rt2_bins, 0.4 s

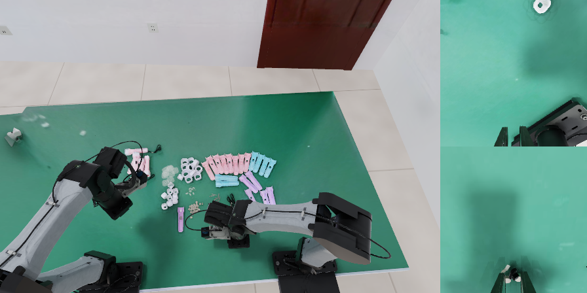R 92 -98 20, 1 1 -100, 100 -3 1, 15. L 171 255 145, -1 0 -100, -71 -70 1, 12. Camera -85 -31 900, 52 -3 -85, -7 -100 0

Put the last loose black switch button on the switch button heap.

0 128 129 126 128 128 128 213 128 128 128 128 128 128 223
